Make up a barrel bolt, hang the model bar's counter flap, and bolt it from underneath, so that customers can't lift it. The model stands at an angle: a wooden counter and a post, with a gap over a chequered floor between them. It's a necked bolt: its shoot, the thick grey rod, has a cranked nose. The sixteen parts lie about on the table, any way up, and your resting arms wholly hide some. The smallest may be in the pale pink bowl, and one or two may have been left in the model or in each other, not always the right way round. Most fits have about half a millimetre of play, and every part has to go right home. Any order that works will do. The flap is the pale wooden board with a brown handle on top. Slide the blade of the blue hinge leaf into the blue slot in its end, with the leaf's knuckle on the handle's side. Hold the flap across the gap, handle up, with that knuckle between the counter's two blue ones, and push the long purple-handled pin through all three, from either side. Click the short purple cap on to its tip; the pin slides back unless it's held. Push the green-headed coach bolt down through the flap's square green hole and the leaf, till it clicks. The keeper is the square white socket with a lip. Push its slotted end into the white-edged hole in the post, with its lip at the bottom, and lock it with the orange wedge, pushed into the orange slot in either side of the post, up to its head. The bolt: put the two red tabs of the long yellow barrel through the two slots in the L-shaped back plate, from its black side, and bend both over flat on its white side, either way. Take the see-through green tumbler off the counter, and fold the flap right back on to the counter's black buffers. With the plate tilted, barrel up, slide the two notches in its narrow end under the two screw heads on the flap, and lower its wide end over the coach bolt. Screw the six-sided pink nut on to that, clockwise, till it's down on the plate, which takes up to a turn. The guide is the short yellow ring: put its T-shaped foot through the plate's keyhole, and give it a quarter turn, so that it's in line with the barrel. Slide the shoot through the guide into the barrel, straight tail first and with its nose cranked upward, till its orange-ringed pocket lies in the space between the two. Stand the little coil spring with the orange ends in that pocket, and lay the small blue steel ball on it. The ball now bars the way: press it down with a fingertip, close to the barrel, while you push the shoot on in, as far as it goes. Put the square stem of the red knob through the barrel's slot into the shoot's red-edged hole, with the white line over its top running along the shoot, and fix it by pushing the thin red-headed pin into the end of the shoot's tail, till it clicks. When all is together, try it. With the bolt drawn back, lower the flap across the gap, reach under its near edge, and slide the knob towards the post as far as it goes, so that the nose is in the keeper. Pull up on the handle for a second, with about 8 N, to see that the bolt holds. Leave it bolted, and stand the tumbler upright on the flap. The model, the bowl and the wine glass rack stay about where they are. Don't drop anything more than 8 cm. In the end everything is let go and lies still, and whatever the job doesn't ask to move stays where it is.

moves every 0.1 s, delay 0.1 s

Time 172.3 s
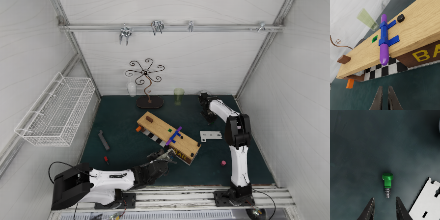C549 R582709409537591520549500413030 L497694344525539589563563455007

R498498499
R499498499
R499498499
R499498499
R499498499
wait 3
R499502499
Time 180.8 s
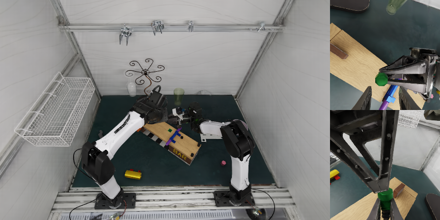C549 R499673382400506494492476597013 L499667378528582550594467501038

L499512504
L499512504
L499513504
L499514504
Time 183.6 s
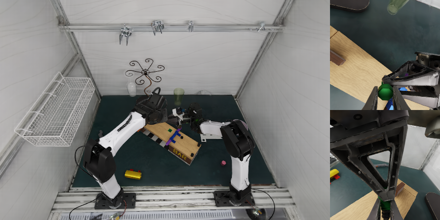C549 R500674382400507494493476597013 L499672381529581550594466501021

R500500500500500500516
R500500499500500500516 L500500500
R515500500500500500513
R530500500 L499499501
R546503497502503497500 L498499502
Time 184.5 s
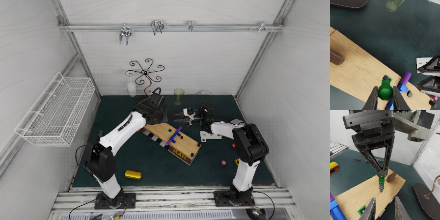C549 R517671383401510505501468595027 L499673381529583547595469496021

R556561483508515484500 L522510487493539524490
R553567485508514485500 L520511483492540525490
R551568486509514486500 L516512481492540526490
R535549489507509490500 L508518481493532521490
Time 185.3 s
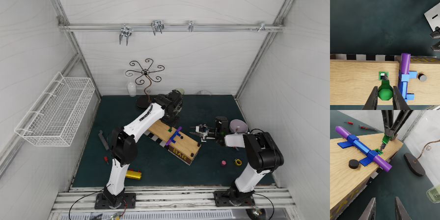C549 R541693378408526529514453587027 L510682377517596521582498443021

R503509494 L498498498500502503490
R503510494 L498498498
R502508494 L498498499
R501505496
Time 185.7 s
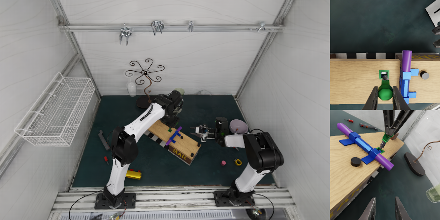C549 R541694377408527529513451586027 L509683376516597520581499441021

R501503498
R501502499
R501502499
R500502499
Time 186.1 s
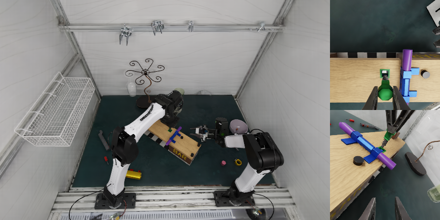C549 R541695376408527529513452587027 L509682376515597520581500441021

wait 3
L500500501502500499490
L500501501504501499490
L500501501504501499490
L500497501503501498490
L500490501504500497490
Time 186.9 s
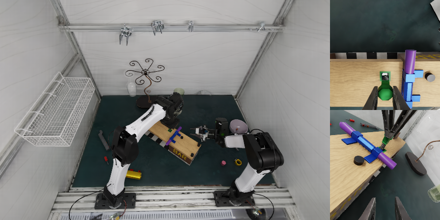C549 R541695376408528529513452587027 L509686376513597520581501441021

L500488501504500497490
L499489500503500498490
L499491500
L499495500
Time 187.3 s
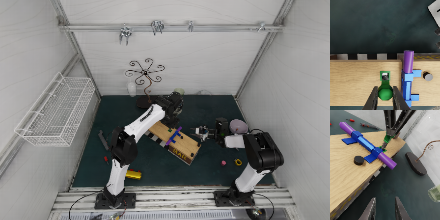C549 R541695376408528529513452587027 L509684377515596522580501441021

hold
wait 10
L499502500
L499503500499499500490
L499503501
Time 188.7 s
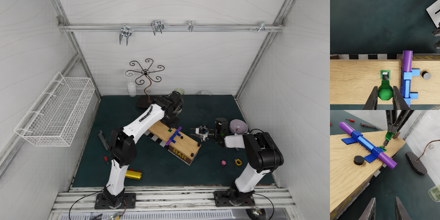C549 R541695376408528529513453587027 L509683377515596523580501441021

hold
L500503500
L501504500
L501505500
L502504502
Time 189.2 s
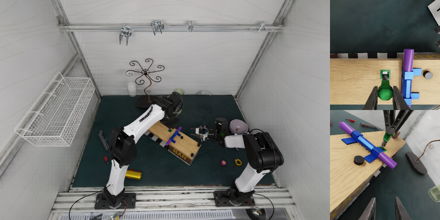C549 R541695376408528529513453587027 L508684376515596522580501440021

L502505502
L502505502
L502503502
L502499502
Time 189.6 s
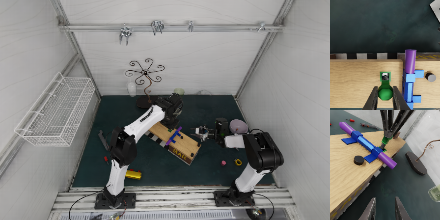C549 R541695376408528529513453587027 L508686376514596522580502440021

L502498501
L502498501
L502499501
L501499501
L501499501
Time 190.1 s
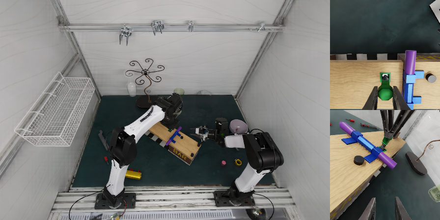C549 R541695376408528529513453587027 L509686376515596522580502440021

hold
L501498500
L501498500
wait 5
L500504500
L500508500
L500509500
L500511500
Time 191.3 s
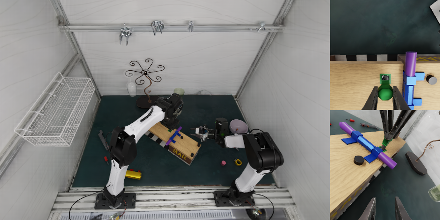C549 R541695376408528529513453587027 L509687377515596523581501441021

L500510501
L500511500
L500510500
L500510500499500500490
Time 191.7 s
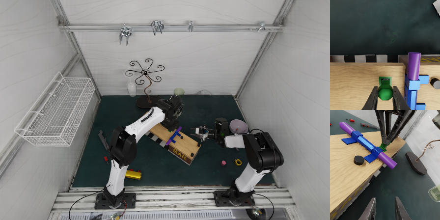C549 R541695376408528528513453587027 L509690377515596523581501441021

L500510500
L500508500
L500507500
L500505500
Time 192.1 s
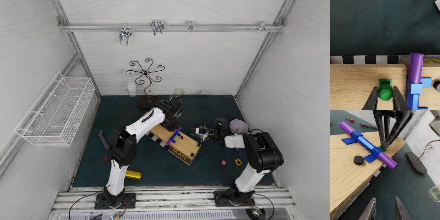C549 R541695376408528528513453587027 L509691377515596523581501441021

L499505500
L499505500
L500505500
L500505500
L499504500
L500504499
L499503500
hold
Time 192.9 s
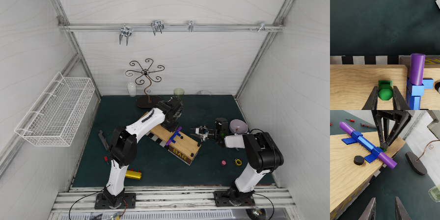C549 R541695376408528528513453587027 L509692377515596522581501441021

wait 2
L500500500
hold
L500500500500500500514
L500500500500500500512
L500500500500500500510
hold
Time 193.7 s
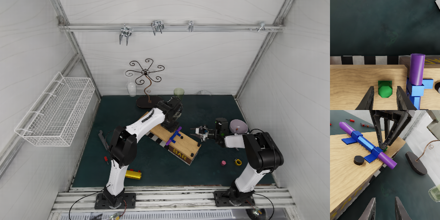C549 R541695376408528528513453587027 L509693377515596522581501441032

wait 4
L499494499500498500500
L499488497500497500500
L499486499499491501468
L500485501498486501468
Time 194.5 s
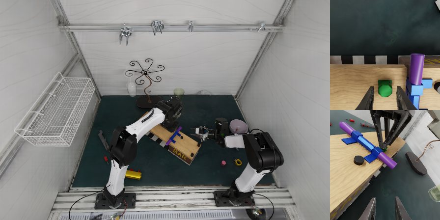C549 R541695376408528528513453587027 L509691376515596522582500442022

L501491500498488501488
L499503498497492503500
L496513495496496505500
L497513496496498505500
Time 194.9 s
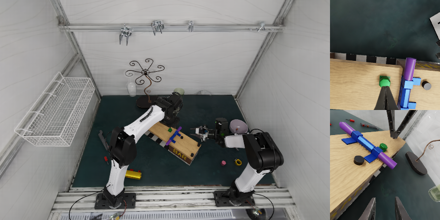C549 R541695376408528528513453587027 L510685378516595525587498451000

L498515497497499504500
L499519498497499504500
L499520498498499503500
L499520498498500503500
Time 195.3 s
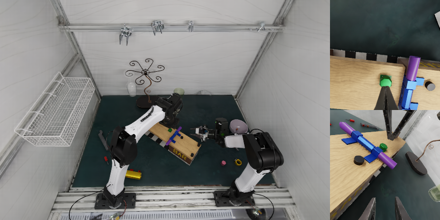C549 R541695376408528528513453587027 L509688377514596523588499452000

L500518499
L501515500
L501515500
L501515500499500502500
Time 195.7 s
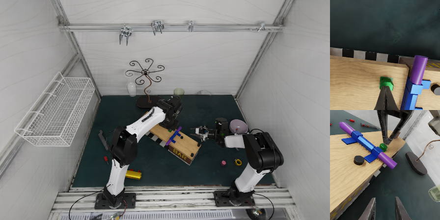C549 R541695376408528528513453587027 L508691376513597521588499452000

L501513500
L501513500
L501513500
L501512499
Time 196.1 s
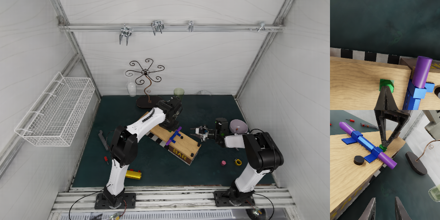C549 R541695376408528528513453587027 L508693376513597521588499452000

L500512499
L500512499499500503500
L500512499499500503500
L500512499
L500512499
L500512499
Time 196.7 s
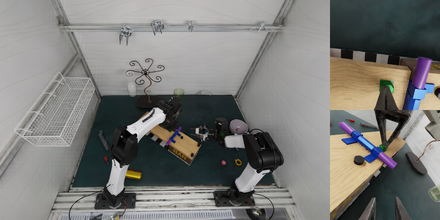C549 R541695376408528528513453587027 L508693376512597522588500452000

L500511499
L500511499
L500511499
L500511499
L500511499
L500511499
L500511499
L500511499
L500511499
R513493493492512499500 L499493499499500500500
R525487487484524497500 L499475500500499499500
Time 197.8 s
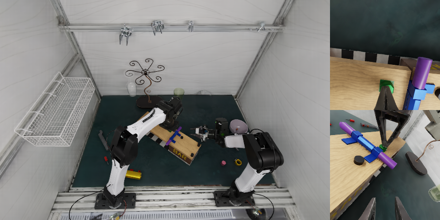C549 R542696376409528529514454588027 L508693376512597522588500452000

R536479482478534496500 L496456498499496494540
R540474486476539495500 L493438497499494488540
R543482486471542495500 L487434490498489478530
R545494483466544495500 L479432485496484470506
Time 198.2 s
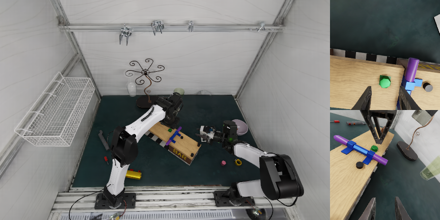C549 R550685370420535548536465586027 L509685378516596523589496455040

R547500480463545495500 L476437481496480462500
R549497480464546495500 L481444481498479457500
R550491479466546494500 L488461484499479454500
R551490476467546494500 L494471490500479452500
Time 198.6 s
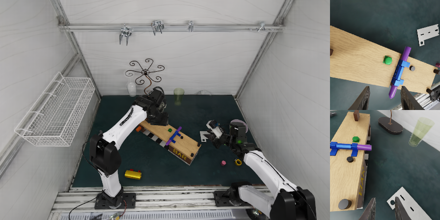C549 R562680365445555562568487572027 L498674371538589524592466478044

R551490473468545493500 L496481496502478451500
R550490470468545493500 L496484500504478451500
R537495475477533494500 L496490502506478450500
R524501481485521495500 L495494504508479450500
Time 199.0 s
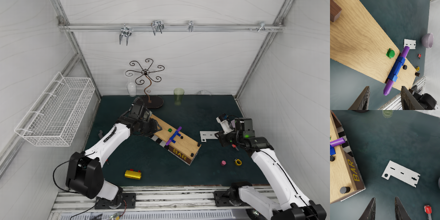C549 R576674361473575560591499541027 L492681364562571533574433507044

R513506486492511496500 L495501507510480453500
R508501493497506497500 L495504509512482456500
R505496498500504498500 L498505514515485462500
R503494500502503498500 L498509516517488467500
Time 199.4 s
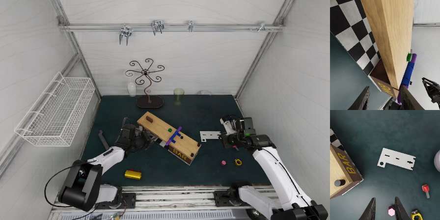C549 R579677356482583553595501530027 L488698360573549548541413527044

R502493502502502498500 L500495516517492476500
R501493502503501499500 L501478515518496482500
R501493502 L503461516520498487500
R500496502 L504454517520500491500
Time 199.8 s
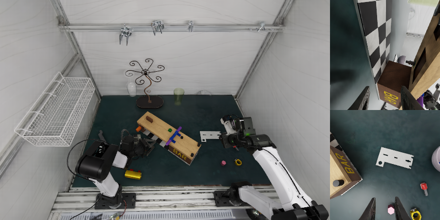C549 R580676356485583554596500528027 L487709361575536556522407530044

R500497502 L503465511515501494500
R500498502 L502475507511501496500
R500499502 L501479506509502497500
L501483504507502498500
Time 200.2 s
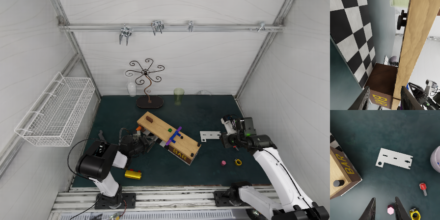C549 R580675356485582555596499528027 L488702364576526560517404520044

L501488503505501499500
L502491503503501499500
L501494503
L501498502
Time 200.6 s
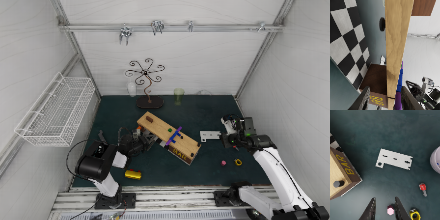C549 R580675356485582555596499528027 L488699364577522560516403516044

hold
hold
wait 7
L503501503
L507499506500501501500
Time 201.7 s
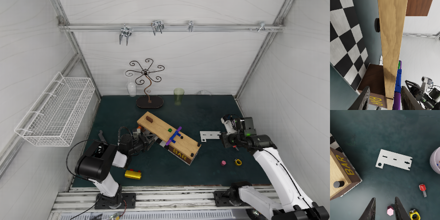C549 R580675357485582555596499528027 L488698365577522560516402515044

L511499509
L512502510
L514506509
L513510508497499501500
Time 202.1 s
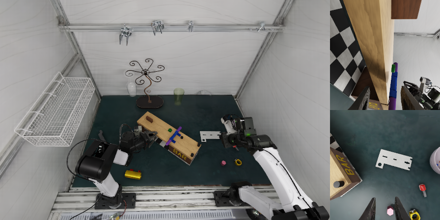C549 R580675357485582555596499528027 L491696368578520560516402512044

L512510508497499501500
L511509508497499501500
L507507506
L504507503
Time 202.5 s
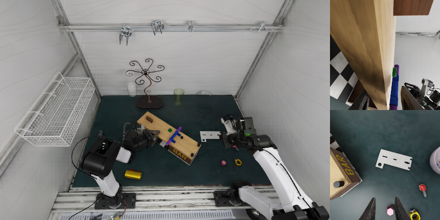C549 R580675357485582555596499528027 L494696371578520559516402513044

L502509500
L502509499
L502509499
L502507499
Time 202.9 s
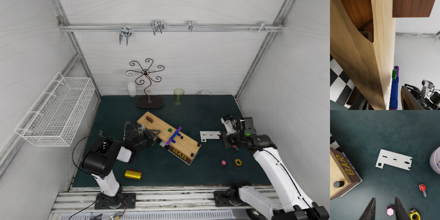C549 R580675357485582555596499528027 L495697371578521559516402513044

L501505500499500501494
L501503500500500500494
L500502500500500500488
L501500499500500500488
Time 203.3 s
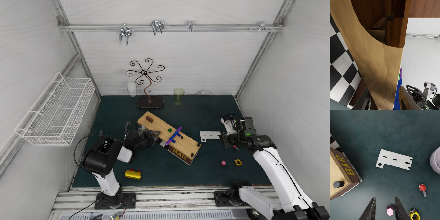C549 R580675357485582555596499528027 L495699371577523560517403516037

L501497499501500500488
L500498499501500500492
L500500499500500500495
hold
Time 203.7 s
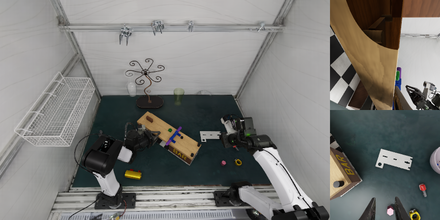C549 R580675357485582555596499528027 L495698371577522560516402514024

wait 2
L499497499502500504500
L499494499505500508500
L498489499510500514500
L498485500515501519500
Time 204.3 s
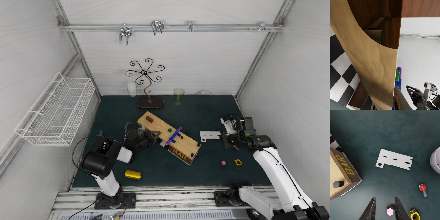C549 R580675357485582555596499528027 L495697371575524561519403515023

L499481500520502522500
L500477500524503524506
L501471500529504526500
L503465500534506528500
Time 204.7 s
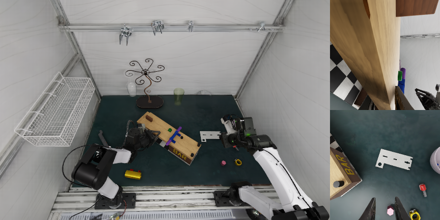C549 R580675357485582555596499528027 L494696371570533564534407512027

L505461499538508529500
L508469497532508528500
L510475496528507526505
L511476495526507526500
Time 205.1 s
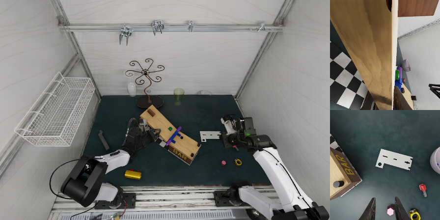C549 R580675357485582555596499528027 L494687370564531571556419484023

L512478493525507526500
L514479492524507526500
L515482490524507526500
L516484490523508526500
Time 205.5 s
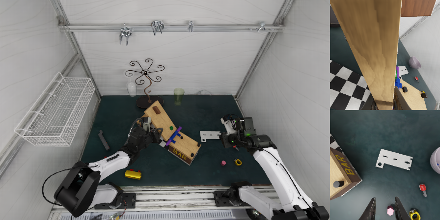C549 R580675357485582555596499528027 L497681369559529575572439466022

L517486489523508526505
L517488488522509526500
L518490487521509527500
L517493488520508527500
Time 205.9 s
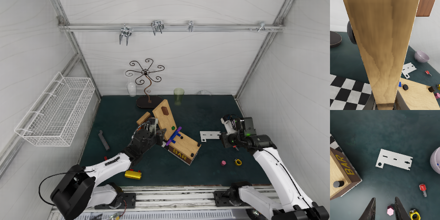C549 R580675357485582555596499528027 L501676366557526578581466452019

L517495487519507527500
L517496487519506527500
L517499487519505527500
L517500488518503527500
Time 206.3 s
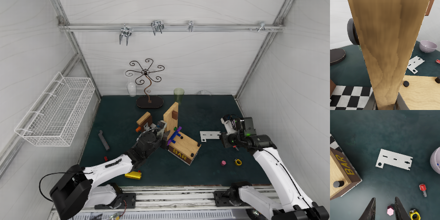C549 R580675357485582555596499528027 L506673362555525580583497444018

L517502489518502526500
L517503490518501526500
L516505490518501526500
L515506491518500525500
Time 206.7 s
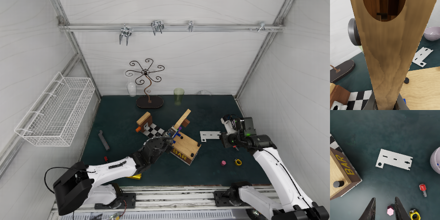C549 R580675357485582555596499528027 L512672358549524584577533445018

L515508491518500525500
L514509491518499524500
L514510492517499524500
L513511492517499524500
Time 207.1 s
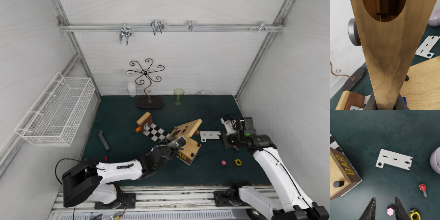C549 R580675357485582555596499528027 L516673355545520587566558452018

L512512493517499523500
L512513493518499523500
L510514494518499523500
L509515494518499522500
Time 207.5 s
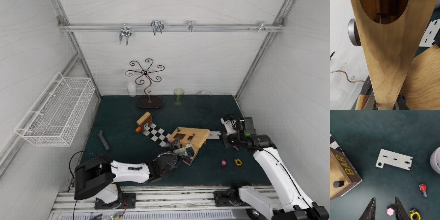C549 R580675357485582555596499528027 L521677352540516590548580465018

L508516495518500521500
L507516496518500521500
L506515497517500519500
L504514498516500517500
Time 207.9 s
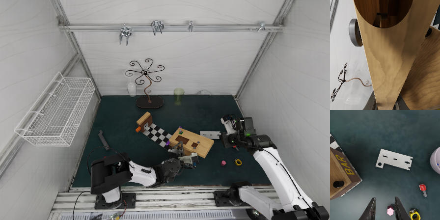C549 R580675357485582555596499528027 L524682349537510592524595480019

L503512499514500514500
L501509500512500511500
L501507500510500508500
L500506501510500506500
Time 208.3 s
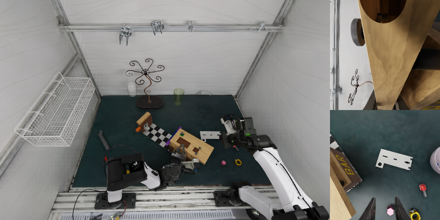C549 R580675357485582555596499528027 L526686348537504593504600494019

L500502501507500502500
L499501501504500501500
hold
L499501501
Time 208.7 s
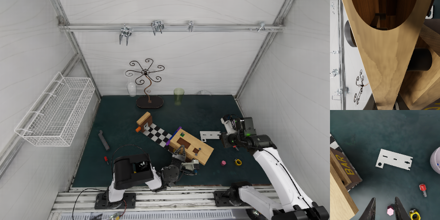C549 R580675357485582555596499528027 L526687348536500593501600500018

L499501501
L499502501
L499502501501500501514
L499502501501500500508
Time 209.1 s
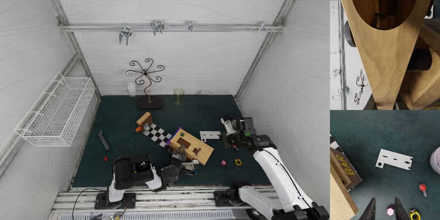C549 R580675357485582555596499528027 L526687348536500593500600500021

hold
hold
hold
hold
